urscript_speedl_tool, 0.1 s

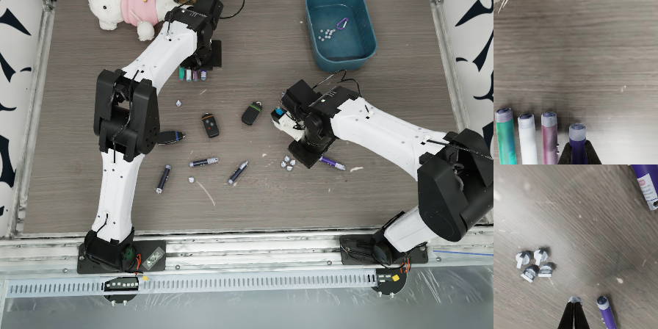R 155 816 276, 0 100 0, 70 0 72, 2. L -108 835 537, -3 96 28, 100 2 2, 11. Camera 861, 1 96 29, 100 -1 0

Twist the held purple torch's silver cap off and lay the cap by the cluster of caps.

speedl(in_tool([0.000, -0.001, 0.043, 0.00, 0.00, 0.00]), a=5) # right
rq_move(255) # right
speedl(in_tool([-0.029, 0.000, 0.052, 0.01, -0.04, -0.01]), a=5) # left
rq_move(255) # left
